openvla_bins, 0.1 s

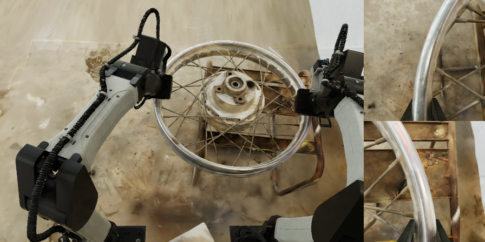R 361 -43 683, 15 3 99, 98 14 -15, 24. L -67 -102 713, 14 -6 99, 98 14 -13, 20. Camera 1059, -1 -44 -90

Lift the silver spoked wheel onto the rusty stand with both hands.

140 124 129 129 128 128 0 139 124 128 130 128 128 0
